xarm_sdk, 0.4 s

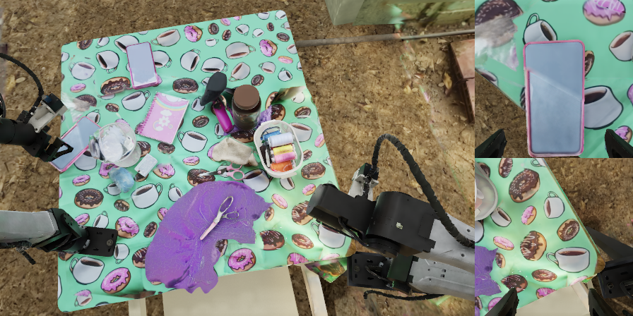R 104 -229 138, 25 0 -97, -30 -95 -7, 67. L 247 495 64, 28 -19 -94, -54 -84 1, 93. Camera -17 -24 810, 33 4 -94, 10 -99 -1
right.set_servo_cartesian([104.1, -228.7, 137.5, -175.6, -13.7, -18.7])
right.set_gripper_position(611)
left.set_servo_cartesian([247.0, 494.5, 63.5, 179.6, -19.8, -32.4])
left.set_gripper_position(850)

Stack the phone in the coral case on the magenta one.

right.set_servo_cartesian([100.5, -227.2, 139.4, -174.5, -12.1, -17.8])
right.set_gripper_position(613)
left.set_servo_cartesian([247.0, 494.5, 63.5, 179.7, -19.9, -32.4])
